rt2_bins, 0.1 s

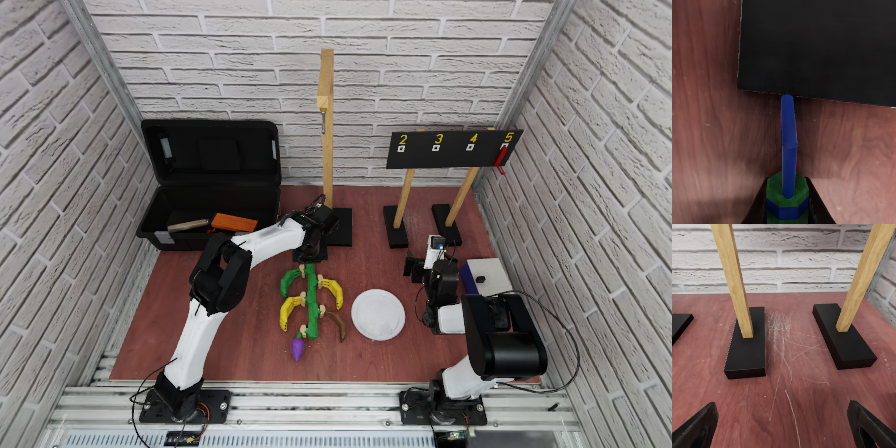R 382 -313 101, 95 -4 -32, -4 -100 1, 95. L 414 31 22, 27 3 -96, 9 -100 -1, 22. Camera -140 -39 904, 62 -1 -79, 0 -100 1

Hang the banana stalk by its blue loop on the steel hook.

0 128 128 128 128 128 128 0 128 127 140 125 124 126 255
